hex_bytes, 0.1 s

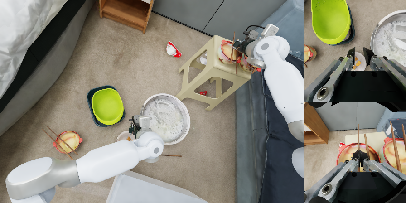R 569 488 561, 24 67 71, 95 0 -32, 6. L 111 818 201, -11 87 49, 98 0 21, 26. Camera 1025, 24 90 38, 97 -26 0

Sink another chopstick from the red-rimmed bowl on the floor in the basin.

8008008007F9801805FD87E86817E98647F1759BE8
